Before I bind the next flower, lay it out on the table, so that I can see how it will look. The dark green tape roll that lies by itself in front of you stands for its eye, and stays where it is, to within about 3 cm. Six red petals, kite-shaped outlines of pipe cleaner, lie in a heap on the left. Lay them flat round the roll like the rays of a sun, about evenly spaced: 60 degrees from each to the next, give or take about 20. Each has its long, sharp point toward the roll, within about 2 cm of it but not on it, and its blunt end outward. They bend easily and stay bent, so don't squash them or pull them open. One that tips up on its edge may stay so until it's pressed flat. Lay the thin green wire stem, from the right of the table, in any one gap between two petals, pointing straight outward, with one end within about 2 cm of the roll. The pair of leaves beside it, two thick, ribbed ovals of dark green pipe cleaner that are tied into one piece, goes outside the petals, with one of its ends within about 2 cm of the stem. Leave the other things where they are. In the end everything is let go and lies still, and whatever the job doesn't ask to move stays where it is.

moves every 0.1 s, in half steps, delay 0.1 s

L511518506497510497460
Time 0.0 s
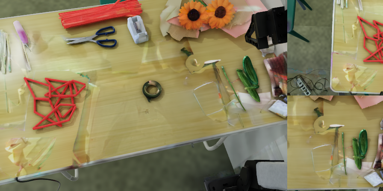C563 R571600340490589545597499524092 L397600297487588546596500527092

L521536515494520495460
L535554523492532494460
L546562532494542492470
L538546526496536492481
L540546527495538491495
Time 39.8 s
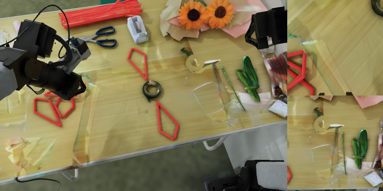C563 R571600340490589545597499524092 L461648329539588528580482443023

L442486514533550494500
L443494516533550494500
L443506516532550493500
L449518515528548494500
L460532514522540495500
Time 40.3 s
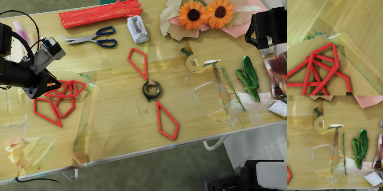C563 R571600340490589545597499524092 L443649333548582532566490426023

L473534514519532495500
L483530515517524495500
L493518512515518494500
L499518507511514496500
L502520504508512494500
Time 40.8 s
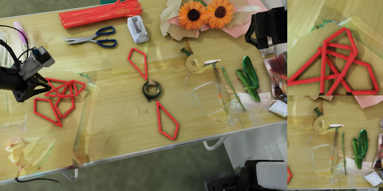C563 R571600340490589545597499524092 L435657335552580531557495418023

L502524504505510494500
L503524503505508494500
L503518503507508495500
L506514502504506495500
L506512502504506495500
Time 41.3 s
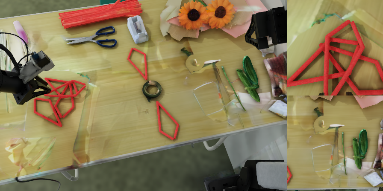C563 R571600340490589545597499524092 L433662335553579530555495416023

L506514502504506495500
L506512502507506495500
L506506502504506495500
L508502499504506495500
L510498500504506495500
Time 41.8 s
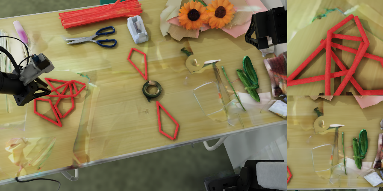C563 R571600340490589545597499524092 L432665336553579530555496416023

L510496500504506495500
L510496500505506494500
L510496500505506494500
L509496502504504495500
L507498501
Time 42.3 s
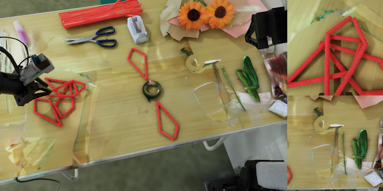C563 R571600340490589545597499524092 L433664336554578530553496415023

L504500501
hold
hold
hold
L506508505496500499500
L511516512491500495500
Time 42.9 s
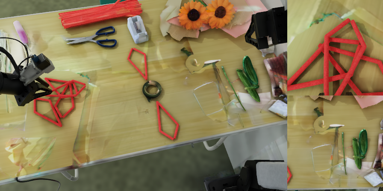C563 R571600340490589545597499524092 L433664336555577530553496415023

L518520520488500493500
L520514529489500491500
L518496528495500493500
L518494525495498493500
L517494524494498495500
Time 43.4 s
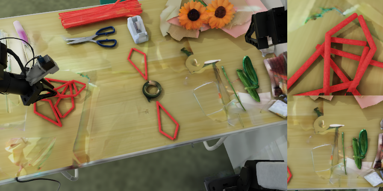C563 R571600340490589545597499524092 L435670338559577525552488415023

L517498524494498495500
L517498524
L515496523
L515496523
L515496523
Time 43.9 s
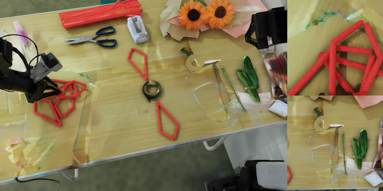C563 R571600340490589545597499524092 L437672340560577522551484416023

L514496521
L510494519
L506492518
L505492517
L505490517
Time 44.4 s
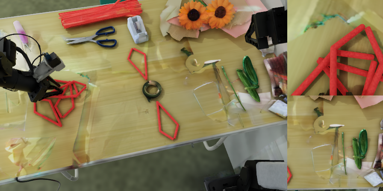C563 R571600340490589545597499524092 L439673341561576521551483416023

L505490517
L505490517
L503492513
L501494508
L499496504
hold
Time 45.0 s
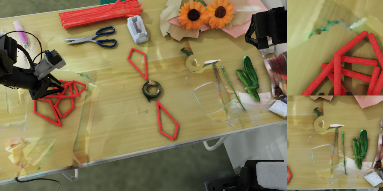C563 R571600340490589545597499524092 L439672342561576522552483416023

hold
hold
L499500502502500501482
L499500502500500500482
L500500500500500500494
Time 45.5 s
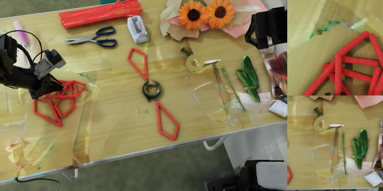C563 R571600340490589545597499524092 L439672343560576523552484416007

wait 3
L500484503504500501500
L499464507509500502500
L498436512516500503500
L497408516525500505500
L499410514523500503500
L500428510519500502500
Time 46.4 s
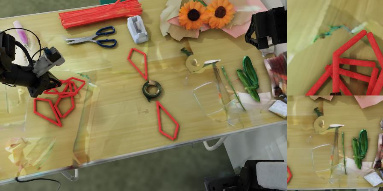C563 R571600340490589545597499524092 L439668344559576526552488416002

L501456506510500500500
L500470503507500501500
L500470503507500501500
L500470503507500501500
L500472503507500501500
L499478502
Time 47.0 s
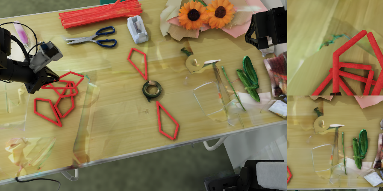C563 R571600340490589545597499524092 L439663345559575529552492415002

L500488500
hold
hold
hold
L529494506498494499500
L557484513500488497500
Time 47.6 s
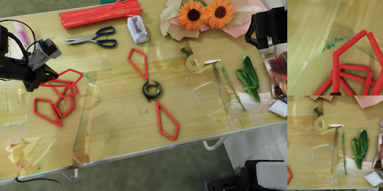C563 R571600340490589545597499524092 L439660346559575531553494415002

L556484510500488497500
L560488502493486496500
L559498504490482497500
L564498511490478497500
L549502504491482498500
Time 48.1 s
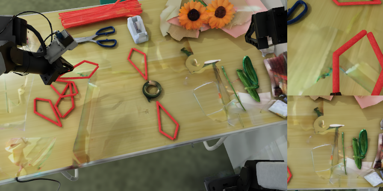C563 R571600340490589545597499524092 L453655350558572537556496418002

L549498506491480498500
L554496510493480499500
L563494515493476499500
L550494515496482499500
L548488524498480499500
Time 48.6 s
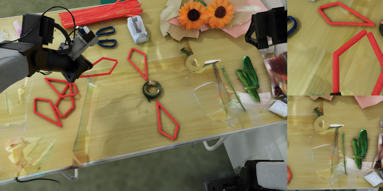C563 R571600340490589545597499524092 L468653350557573539563492422002

L552486532500478500500
L562486535500474500500
L551500526497480500500
L550514528494478501500
L552526532494476501500
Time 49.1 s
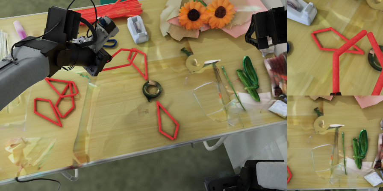C563 R571600340490589545597499524092 L482646353555571545569493428002

L562530538494472501500
L548536526493478502500
L550536528493476502500
L555536534493472502500
L564536539494470501500
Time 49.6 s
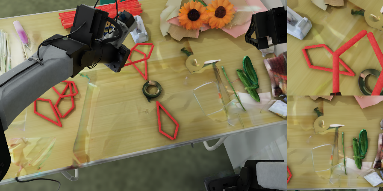C563 R571600340490589545597499524092 L495644357551569551576491435002

L548542526493476502500
L547548525492476504500
L550550531492474504500
L547550534495472503500
L557556528493474505500
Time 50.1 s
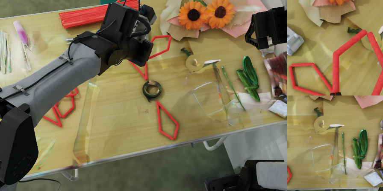C563 R571600340490589545597499524092 L510643362547568556582489444002

L560556528493474505500
L557558531495474503500
L551562529495474503500
L534574525494476508500
L524582522492480509500
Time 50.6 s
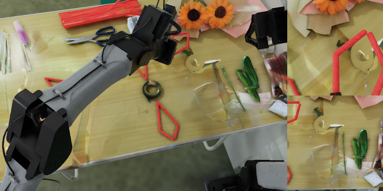C563 R571600340490589545597499524092 L525645365542568560587487453002

L506606515489484514500
L496618512487488515500
L488610508487492515500
L486604504489494514500
L487590503490494512500
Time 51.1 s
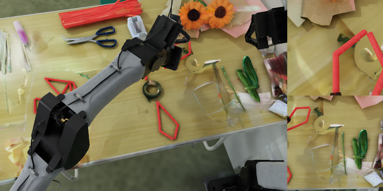C563 R571600340490589545597499524092 L528657366536573558590488459002

L487586503491494511500
L487586503493496512500
L486584501493496512500
L484580500493496512500
L483582499493496512500
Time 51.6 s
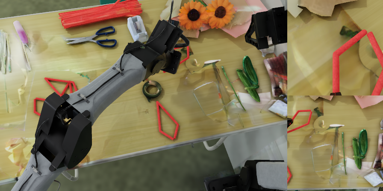C563 R571600340490589545597499524092 L528661366535575557591488460002

L483586496491496514500
L479592494490496515500
L478594492489496514500
L478592492490496512500
L481584495493496512500
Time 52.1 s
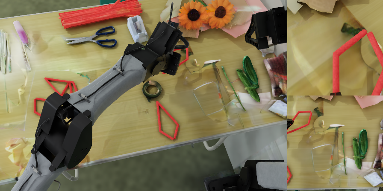C563 R571600340490589545597499524092 L527664365534576556591489460002

L483572496493496512500
L484562497494496511500
L486560499494496511500
L486560499494496511500
L486558499495496509500
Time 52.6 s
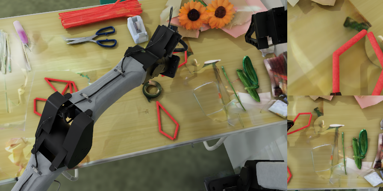C563 R571600340490589545597499524092 L527667365533577555591490460002

L488542498496498507500
L493520499
L497504500
hold
hold
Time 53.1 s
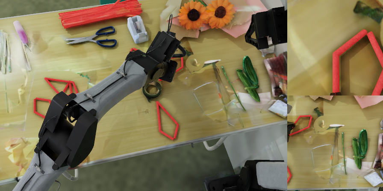C563 R571600340490589545597499524092 L525673364529579554592492462002

hold
hold
hold
hold
hold
L500498500500500500526
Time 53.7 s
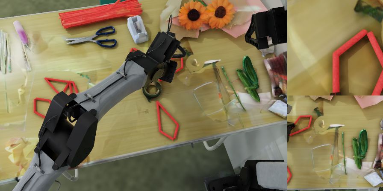C563 R571600340490589545597499524092 L525674364529579554592493462002

L500498500500500500526
L500498500498500499512
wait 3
L503480500501500498500
L506462502504500495500
L506430505509500492500
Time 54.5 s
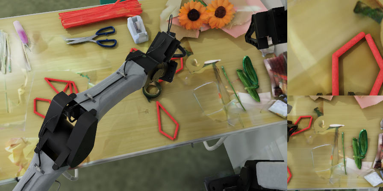C563 R571600340490589545597499524092 L525673364529579554592492462027

L506398508514500489500
L504360508518500484500
L502326510524500481500
L504344511522500482495
L489368504519510487495
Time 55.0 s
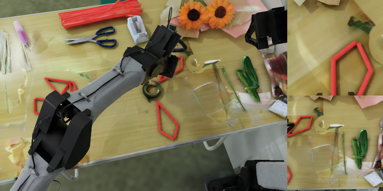C563 R571600340490589545597499524092 L525663365532575558592491461026

L468398497515518494500
L441420490512530502500
L423420494512536504500
L433420497513534503500
L437420492513538503500
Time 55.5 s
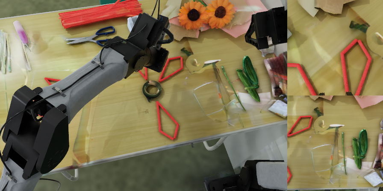C563 R571600340490589545597499524092 L515654363537575555587493451023

L439426483513542506500
L441432480512542504500
L433434481513544506500
L427436479513546506500
L434440480513544506500
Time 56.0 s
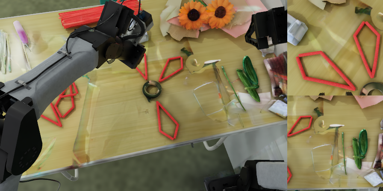C563 R571600340490589545597499524092 L501649361543577547575497434023

L434442480513544506500
L434446477513546506500
L438448478515544504500
L434450480515546504500
L431452477516548505500
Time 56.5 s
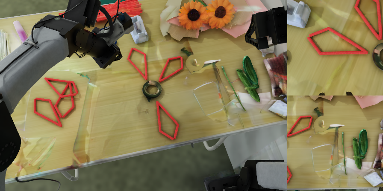C563 R571600340490589545597499524092 L484648357547581535559501419023

L439452483517544504500
L438448491522546502500
L436448489522548502500
L441446496524544502500
L438456501524544502500
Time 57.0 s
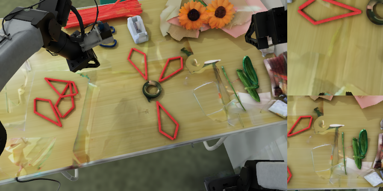C563 R571600340490589545597499524092 L468649351548585521538501408023

L434468495520546504500
L439476499520544504500
L435492501520544504500
L433508497515546504500
L436508497512544504500
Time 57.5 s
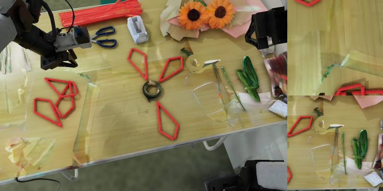C563 R571600340490589545597499524092 L453647348548587513516506401023

L433512502516546505500
L432516501516548508500
L440516500515542507500
L448532504515530504500
L455538505512518502500
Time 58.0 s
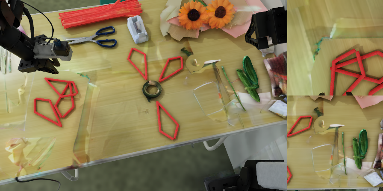C563 R571600340490589545597499524092 L440652346545589503491507401023

L463544498507512501500
L473534498504506498500
L480532499504504498500
L484530500
L486530499
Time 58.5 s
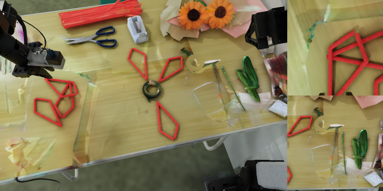C563 R571600340490589545597499524092 L434659346544590503486510402023

L486522499
L487520500
L487520500
L489520501
L489520501
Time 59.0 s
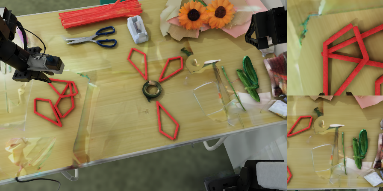C563 R571600340490589545597499524092 L432663345544590503485511402023

L490518500
L493514499
L493510499
L493510502
L493508502
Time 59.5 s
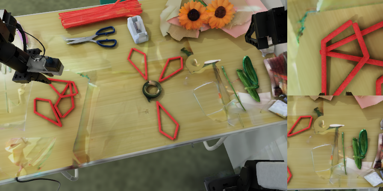C563 R571600340490589545597499524092 L432665345544590503485511402023

L496506502
L500504500
hold
hold
hold
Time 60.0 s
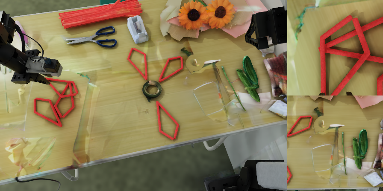C563 R571600340490589545597499524092 L431666345545589503485511402023

hold
hold
hold
hold
L506514505
L514526509
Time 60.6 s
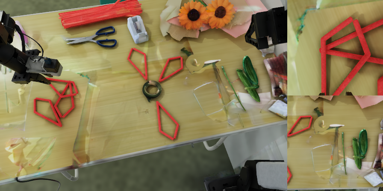C563 R571600340490589545597499524092 L431666345545589504485512402023

L513524506
L519524502494500501500
L521518506
L522516511
L521512512
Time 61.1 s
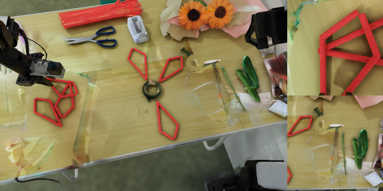C563 R571600340490589545597499524092 L432672346546589503485511402023

L520506514
L519506515
L519508518
L520510519
L517510517
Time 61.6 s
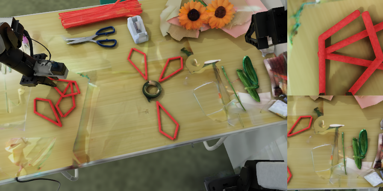C563 R571600340490589545597499524092 L433673347546589503485511402023

L514510514
L512510510
L512510510
L511510509
L511510509
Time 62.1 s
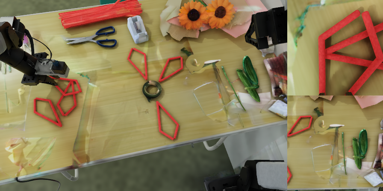C563 R571600340490589545597499524092 L434673349547588504486511402023

L509510505
L504510501
L500510500
L498510499
L497510497
